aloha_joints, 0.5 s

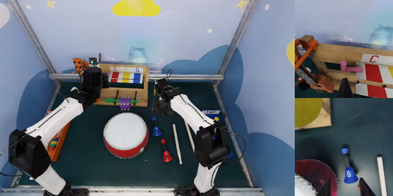R joints 25 103 89 -53 2 32, 392 -135 157, 36 13 -92, -11 -98 -18, 45. L joints -23 96 85 -10 -27 -11, 496 174 316, 94 10 -32, 10 -99 0, 0. Camera -130 -60 893, 64 -1 -77, 0 -100 1
[-0.393, 1.679, 1.476, -0.182, -0.478, -0.187, 0.00, 0.430, 1.800, 1.549, -0.931, 0.032, 0.561, 0.47]

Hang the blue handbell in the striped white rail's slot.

[-0.408, 1.646, 1.446, -0.214, -0.500, -0.200, 0.00, 0.398, 1.773, 1.338, -0.756, -0.097, 0.446, 0.47]
